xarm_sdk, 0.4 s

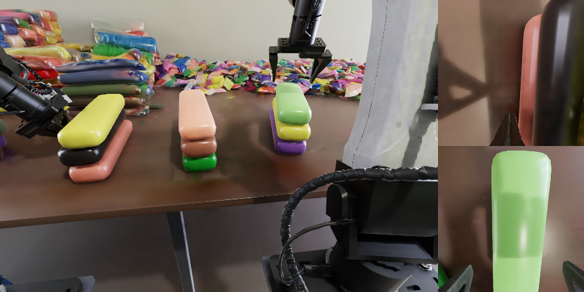R 409 -291 161, 24 -7 -97, -27 -96 0, 93. L 362 278 47, 32 -42 -85, 10 -88 47, 1. Camera -103 -40 265, 86 -8 -51, -10 -99 -1
right.set_servo_cartesian([408.7, -291.0, 160.8, -180.0, -14.5, -15.7])
right.set_gripper_position(843)
left.set_servo_cartesian([361.6, 278.2, 47.2, 150.9, -13.7, 14.2])
left.set_gripper_position(9)

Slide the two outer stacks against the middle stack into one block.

right.set_servo_cartesian([390.0, -322.8, 171.9, -177.6, -11.4, -28.9])
right.set_gripper_position(850)
left.set_servo_cartesian([349.6, 275.4, 30.9, 151.9, 12.4, 53.1])
left.set_gripper_position(17)
